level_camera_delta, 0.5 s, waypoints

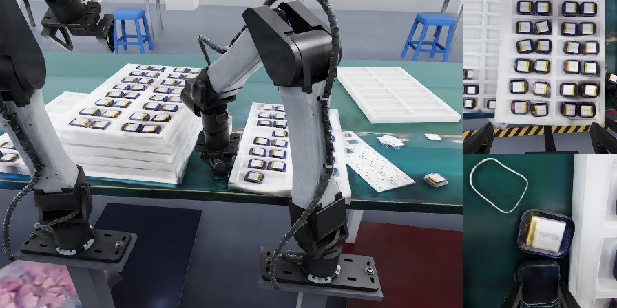R -27 512 713, 6 97 24, 98 -2 -18, 35. L -304 223 751, 7 88 46, 99 0 -15, 93. Camera 523, 0 56 83, 100 0 0

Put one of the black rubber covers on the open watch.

R497461502500500500492
